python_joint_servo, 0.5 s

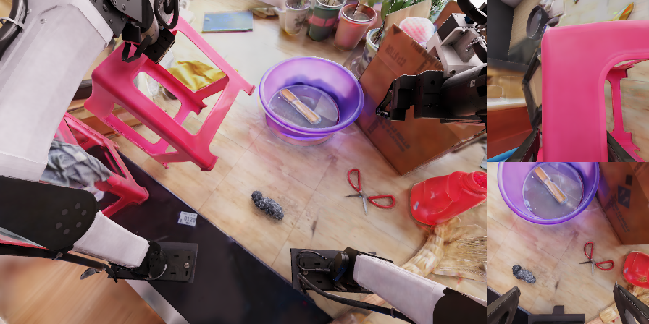R joints -13 78 99 -84 -5 -10, 276 -287 408, 47 0 -88, -2 -100 -1, 92. L joints -11 100 110 -56 -28 34, 456 232 426, 69 35 -63, -26 -69 -68, 56. Camera 24 -9 695, 44 4 -90, 5 -100 -3
right.servo_j([-0.235, 1.358, 1.721, -1.469, -0.096, -0.179])
right.gripper.move(0.092)
left.servo_j([-0.197, 1.737, 1.913, -0.984, -0.491, 0.596])
left.gripper.move(0.056)

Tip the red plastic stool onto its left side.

left.servo_j([0.025, 1.910, 2.288, -1.250, 0.011, 0.445])
left.gripper.move(0.019)
